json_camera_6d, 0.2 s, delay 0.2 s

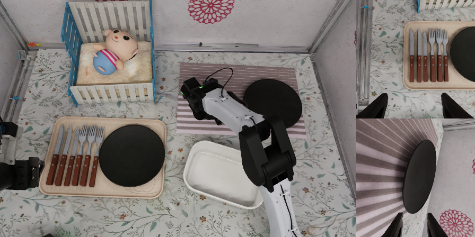R 207 -37 907, 77 -7 64, 50 -55 -67, 34. L -377 115 677, 0 -8 100, 100 4 1, 73. Camera 858, 3 -45 -89
{"right": {"position": [0.207, -0.037, 0.907], "rotation": [-0.399, -0.832, 0.386, 0.502, -0.551, -0.667], "gripper": 0.034}, "left": {"position": [-0.377, 0.115, 0.677], "rotation": [0.038, -0.996, -0.083, 0.999, 0.037, 0.006], "gripper": 0.073}}

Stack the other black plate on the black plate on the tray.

{"right": {"position": [0.219, -0.019, 0.935], "rotation": [-0.392, -0.821, 0.414, 0.481, -0.567, -0.668], "gripper": 0.035}, "left": {"position": [-0.377, 0.115, 0.677], "rotation": [0.038, -0.996, -0.083, 0.999, 0.038, 0.005], "gripper": 0.073}}
